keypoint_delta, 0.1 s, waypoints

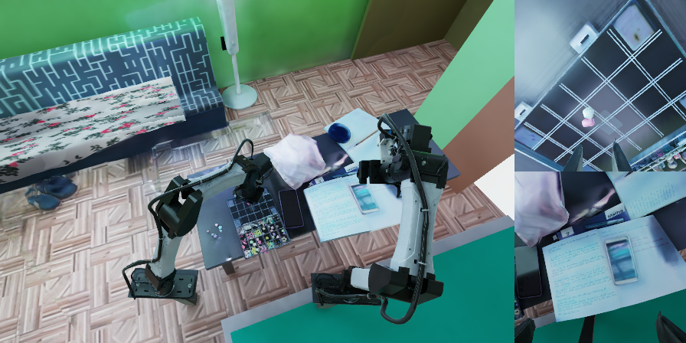R 341 683 410, 0 88 47, 100 0 -1, 92. L -38 946 450, 4 100 2, 91 -2 -42, 21. Camera 993, -1 85 52, 100 1 0

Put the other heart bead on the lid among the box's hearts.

R500500500500500500500500500 L497513506497502495488500497
